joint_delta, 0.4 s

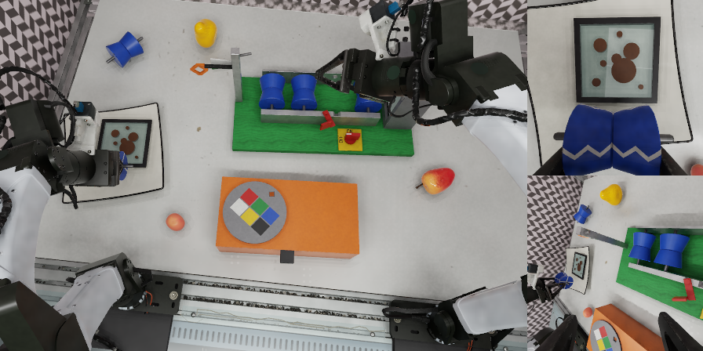R joints 24 96 86 -38 -30 26, 374 -42 242, 32 70 -64, 28 -72 -64, 71. L joints 25 65 39 -44 8 20, 224 384 96, 38 1 -93, 7 -100 1, 64. Camera -11 50 799, 33 2 -94, 10 -99 1

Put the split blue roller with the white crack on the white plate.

R500500500500500500501 L504518498490499500459
